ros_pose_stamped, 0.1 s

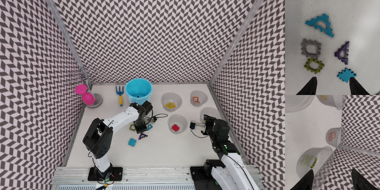R 276 -319 157, 87 -8 -48, 48 -3 87, 64. L 253 98 88, 3 -2 -100, -94 -33 -2, 55. Camera -103 74 892, 63 1 -78, 0 -100 -1
right_pose: {position: {x: 0.2756, y: -0.3190, z: 0.1566}, orientation: {x: 0.631, y: 0.587, z: 0.340, w: 0.377}}
right_gripper: {position: 0.0636}
left_pose: {position: {x: 0.2529, y: 0.0978, z: 0.0875}, orientation: {x: 0.815, y: -0.579, z: 0.018, w: 0.002}}
left_gripper: {position: 0.0553}

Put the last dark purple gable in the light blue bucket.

right_pose: {position: {x: 0.2751, y: -0.3202, z: 0.1587}, orientation: {x: 0.630, y: 0.583, z: 0.343, w: 0.381}}
right_gripper: {position: 0.0637}
left_pose: {position: {x: 0.2409, y: 0.0830, z: 0.0383}, orientation: {x: 0.830, y: -0.558, z: 0.012, w: 0.002}}
left_gripper: {position: 0.0543}
